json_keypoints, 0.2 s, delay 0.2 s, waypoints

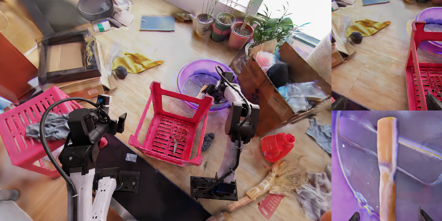R 531 -219 102, 37 33 -87, -42 -78 -47, 63. L 244 230 383, 82 -17 -54, -20 -98 1, 91. Camera -25 16 1001, 43 1 -90, 7 -100 2
{"right": {"points": [487.2, -258.3, 206.2, 548.8, -186.9, 121.2, 514.1, -251.5, 82.3]}, "left": {"points": [145.3, 250.9, 448.5, 233.1, 176.2, 383.9, 255.1, 284.6, 383.1]}}

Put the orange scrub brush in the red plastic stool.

{"right": {"points": [488.1, -256.4, 190.9, 550.3, -180.9, 109.8, 516.5, -244.4, 67.6]}, "left": {"points": [145.2, 250.8, 448.4, 232.9, 175.5, 383.8, 255.3, 285.0, 383.3]}}
